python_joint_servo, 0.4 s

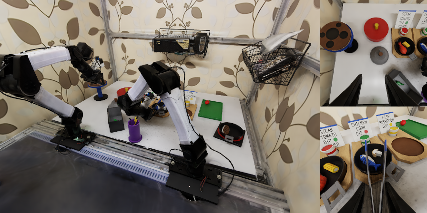R joints 67 125 76 -33 60 86, 293 5 41, 82 -27 -50, -36 -93 -9, 42. L joints 6 56 55 -55 4 6, 256 322 200, 57 -1 -82, -1 -100 0, 52. Camera -390 -300 533, 80 29 -52, 34 -94 0
right.servo_j([1.168, 2.179, 1.326, -0.577, 1.045, 1.493])
right.gripper.move(0.042)
left.servo_j([0.109, 0.971, 0.965, -0.957, 0.078, 0.113])
left.gripper.move(0.052)

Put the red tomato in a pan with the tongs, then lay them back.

right.servo_j([1.156, 2.187, 1.324, -0.572, 1.036, 1.474])
